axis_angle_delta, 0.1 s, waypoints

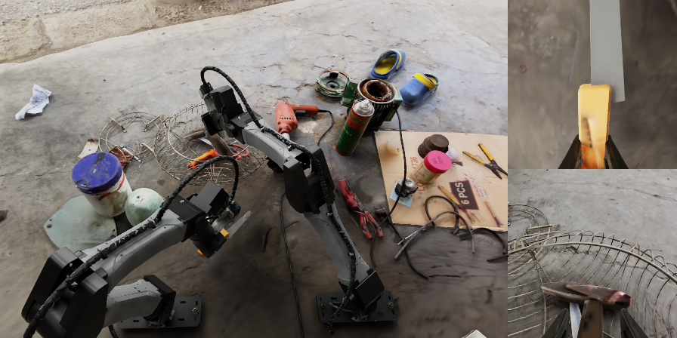R 568 143 128, 68 46 -57, 56 -83 1, 45. L 163 124 62, 13 -14 -98, -74 -68 0, 20. Camera -147 36 861, 57 -3 -82, -3 -100 2

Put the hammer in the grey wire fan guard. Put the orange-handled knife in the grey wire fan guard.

right position: -2.1 -1.5 -2.2; rotation: -0.50 0.87 0.06 10.7; gripper: 4.6
left position: -0.1 0.0 0.0; rotation: 0.92 0.22 0.32 0.6; gripper: 0.0
